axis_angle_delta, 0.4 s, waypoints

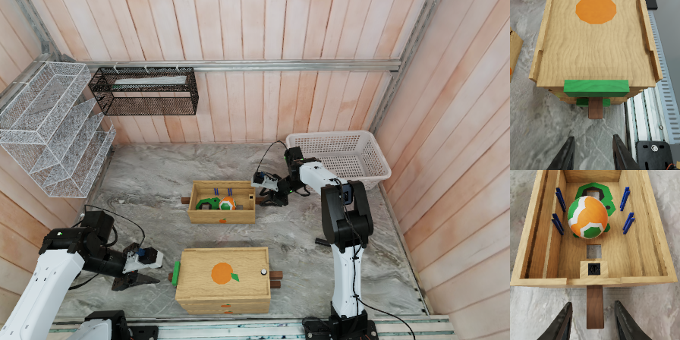R 416 -103 66, 2 71 -71, 100 -3 -1, 41. L 125 189 166, 0 -71 -71, -100 0 0, 33. Camera -119 -62 882, 63 -1 -77, -2 -100 0

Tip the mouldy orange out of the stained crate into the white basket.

right position: 0.2 0.4 -1.2; rotation: 0.13 -0.99 -0.07 0.6; gripper: 4.2
left position: 0.0 0.0 0.0; rotation: 0.33 -0.87 0.37 0.1; gripper: 3.4
